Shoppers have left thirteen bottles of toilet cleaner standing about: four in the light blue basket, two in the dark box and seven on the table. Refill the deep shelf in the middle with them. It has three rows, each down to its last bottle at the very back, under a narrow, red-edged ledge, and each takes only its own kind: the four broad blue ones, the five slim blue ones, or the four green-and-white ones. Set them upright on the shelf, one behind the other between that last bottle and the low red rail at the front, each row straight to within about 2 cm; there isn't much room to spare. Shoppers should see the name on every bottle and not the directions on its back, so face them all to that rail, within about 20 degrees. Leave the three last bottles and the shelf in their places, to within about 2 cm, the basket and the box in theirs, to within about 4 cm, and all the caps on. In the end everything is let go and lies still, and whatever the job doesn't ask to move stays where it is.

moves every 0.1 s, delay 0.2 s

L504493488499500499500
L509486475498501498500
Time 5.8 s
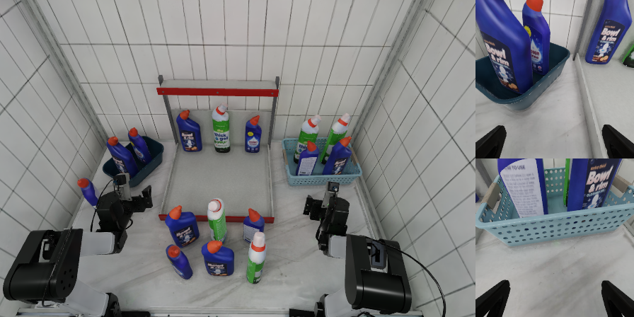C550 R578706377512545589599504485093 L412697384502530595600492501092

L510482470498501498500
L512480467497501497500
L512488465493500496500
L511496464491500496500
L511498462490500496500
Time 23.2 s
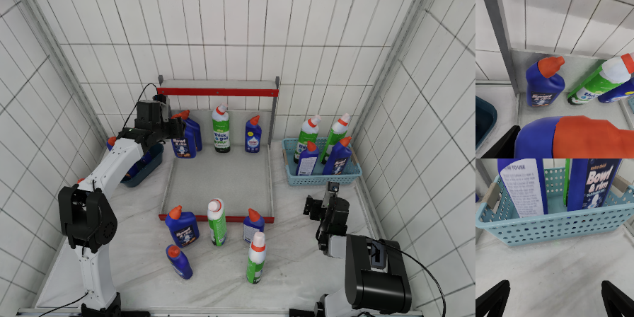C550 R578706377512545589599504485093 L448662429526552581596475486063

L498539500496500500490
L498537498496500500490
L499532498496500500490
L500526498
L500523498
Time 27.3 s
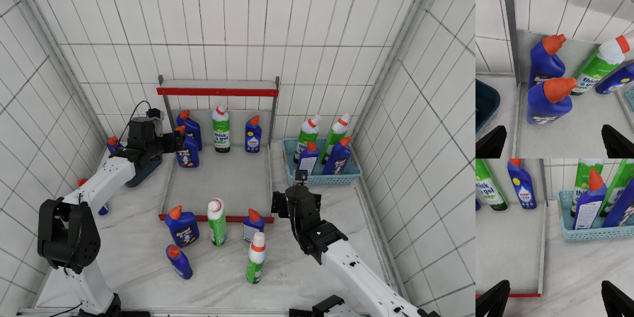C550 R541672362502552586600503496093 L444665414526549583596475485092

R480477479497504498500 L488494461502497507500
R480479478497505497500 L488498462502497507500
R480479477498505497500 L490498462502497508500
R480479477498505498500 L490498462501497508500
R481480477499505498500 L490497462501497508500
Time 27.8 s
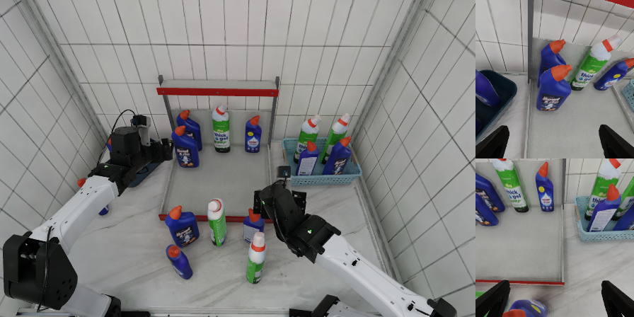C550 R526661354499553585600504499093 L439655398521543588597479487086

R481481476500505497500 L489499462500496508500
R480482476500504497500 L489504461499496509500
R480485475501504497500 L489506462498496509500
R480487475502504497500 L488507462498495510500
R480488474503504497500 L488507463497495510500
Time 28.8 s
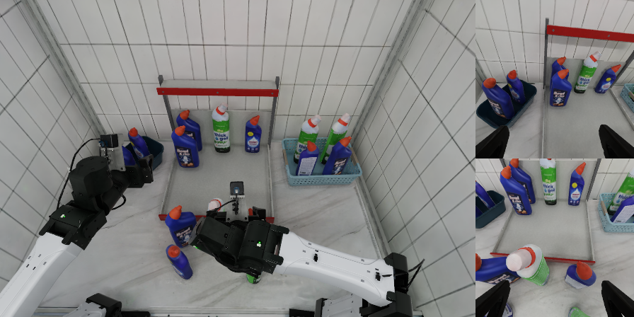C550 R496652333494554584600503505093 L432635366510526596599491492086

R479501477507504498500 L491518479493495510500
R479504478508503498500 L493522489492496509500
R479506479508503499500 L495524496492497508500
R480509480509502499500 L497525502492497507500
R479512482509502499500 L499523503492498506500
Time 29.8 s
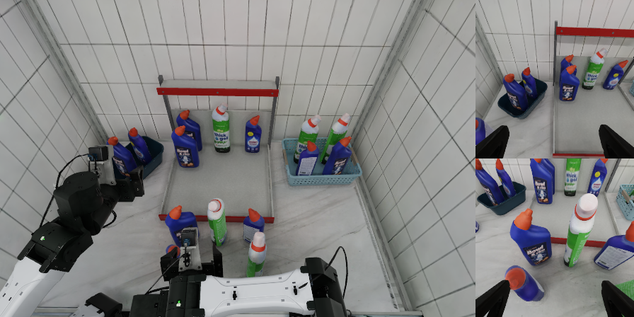C550 R471667314493548588600502507093 L429636358503528596600498497086

R479520488510500500500 L500503501
R481517490510500501500 L500498500
R484512492509500501500 L500497500
R486508494509500501500 L500497500
R492500497508499501500 L500497500
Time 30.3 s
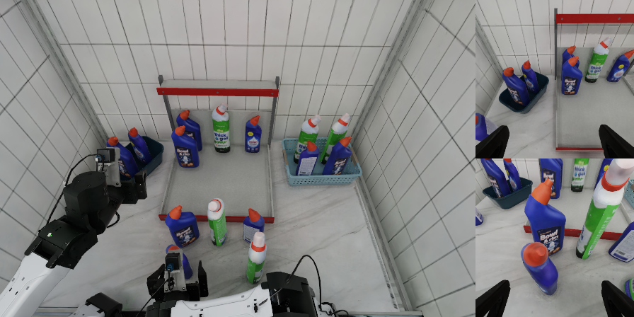C550 R462679308493543590600502507093 L429639358502532595600501497086

R494499498507499500500 L500497500
R495499498507499499500 L500497500
R495502497507499498500 L500497500
R494503497507499497500 L500497500
R495502497507499498500 L500497500
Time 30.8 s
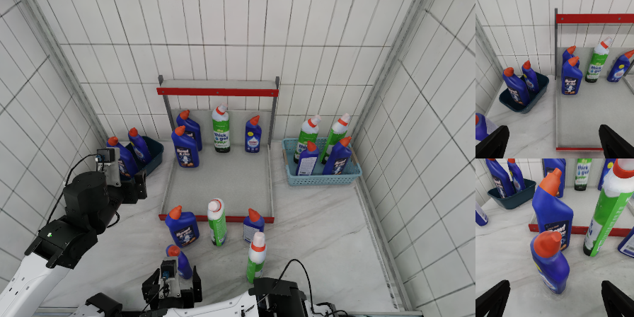C550 R459683307492541591600504507093 L429639358502532595600501497086

R495500498507499498500 L500497500
R496499498507499498500 L500497500
R496498498507499498500 L500498500
R498496499506499498500
R500495499506499497500
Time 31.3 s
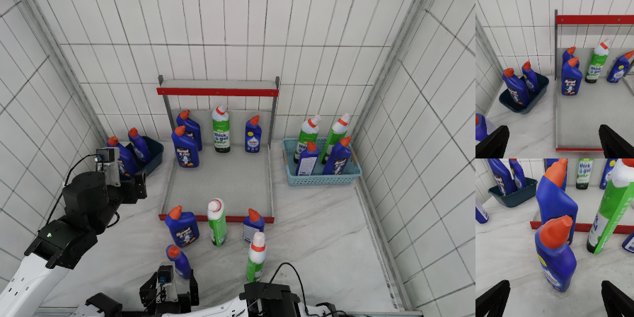C550 R457686306492539592600505507093 L429639358502531595600501497086

R500494500506499497500
R501493500506499497500
R501494500506499496500
R501494500506498496500
R502495500505499496500
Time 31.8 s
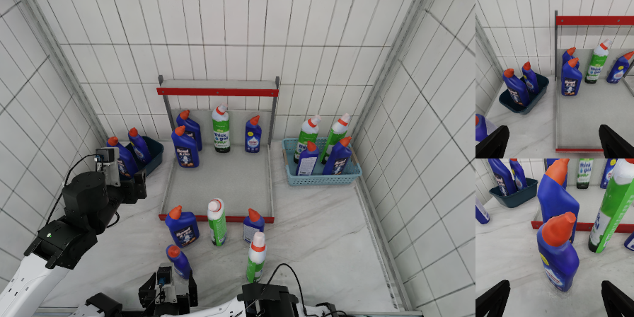C550 R456686306492538592600506507093 L429638358502531595600501497086

R502496500504499497500
R502498501502499497500
hold
hold
hold
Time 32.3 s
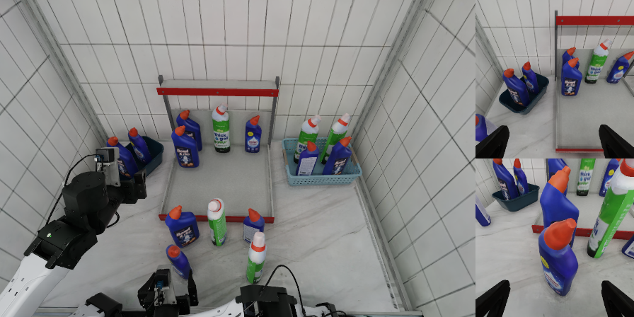C550 R456685306491534594600503508093 L429638358502531595600501497086

hold
R500506512
R499512523500501500500
R498513530
R494505534499501505500
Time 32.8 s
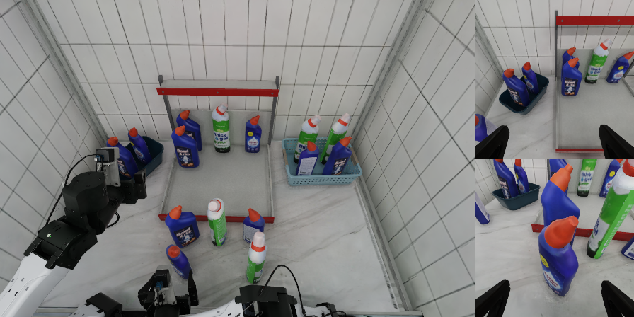C550 R457689307492534594600497509093 L429638358502531595600501497086

R492499529499500507500
R489495523499499508500
R489494519499499508500
R490495517499499507500
R493493512499499506492
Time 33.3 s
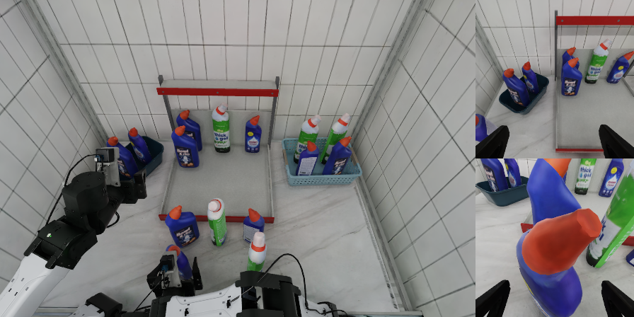C550 R457694318494534594600495508093 L429638358502531595600501497086

R494491507499500507492
R495489503499500507500
R496489502499500507500
R497489502499500506500
R497489502499500506500
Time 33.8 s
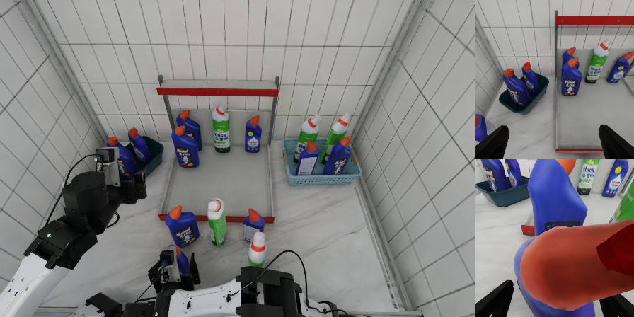C550 R456695321494534594600496508085 L429638358502531595600501497086

R498490501499500505493
R499494501499500503493
hold
R500503501
R501503500
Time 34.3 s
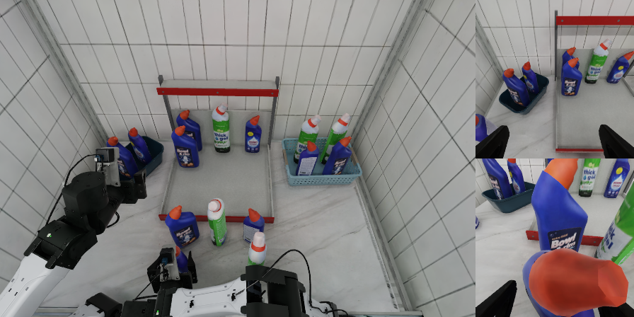C550 R455692321492534594600501508079 L429638358502531595600501497086

R500503500
R500503499499500500460
R500502500499500500460
R500502500499500500460
R500501500499500500460
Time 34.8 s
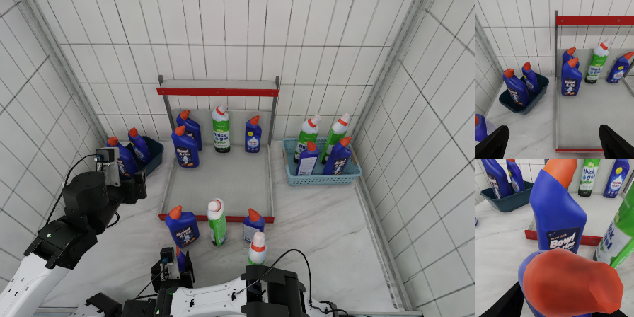C550 R456692321492534594600500508060 L429638358502531595600501497086

R500501500499500500460
R499501499499500501460
R499490499
R499478499
R499465500
R500453499
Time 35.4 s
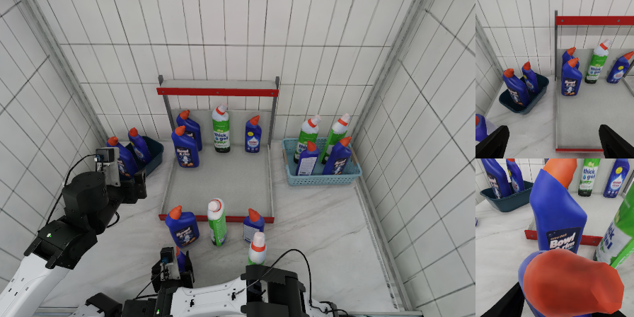C550 R456692322492535593600500508060 L429638358502531595600501497086

R501454501503501502490
R501457502506501504490
R502465503507501504490
R502471503507501504490
R501472503507501505490
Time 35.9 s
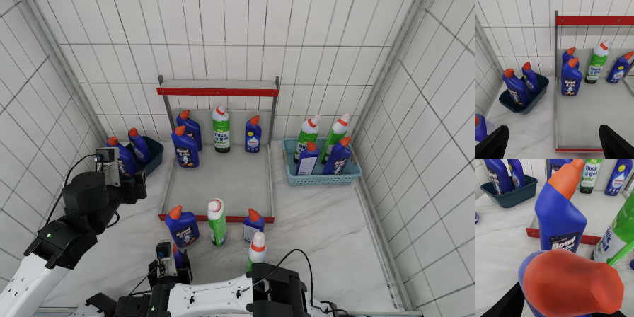C550 R455687321492541591600497510060 L429638358502531595600501497086

R500472503507502505490
R500473503507502505490
R500477503507502504490
R501483503506501503490
R501490503505501502490
